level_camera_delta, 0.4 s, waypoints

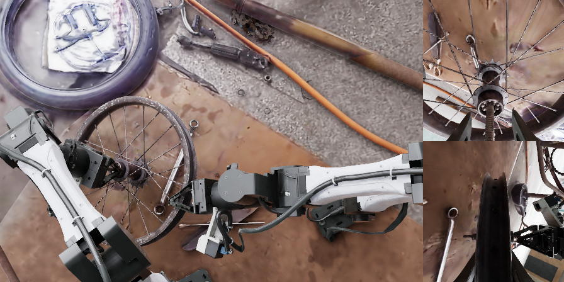R -63 1088 126, -87 50 -5, -49 -87 -6, 31. L -207 1086 193, 46 88 5, -81 40 43, 43. Camera 1231, 0 97 22, 100 0 0

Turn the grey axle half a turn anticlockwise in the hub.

R500500500500500500469 L491483499506496502501
